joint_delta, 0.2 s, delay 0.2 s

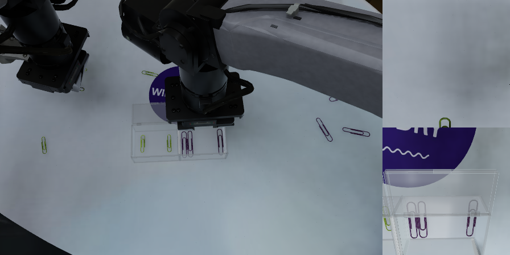R joints 49 119 100 -73 1 48, 252 -12 77, -2 -3 -100, 3 -100 3, 32. L joints -20 107 85 -68 1 -92, 327 197 80, -2 1 -100, 95 -30 -2, 7. Camera 55 18 567, 36 -2 -93, -4 -100 0

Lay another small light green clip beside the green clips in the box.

R444385398498499399491 L422454494466502624496
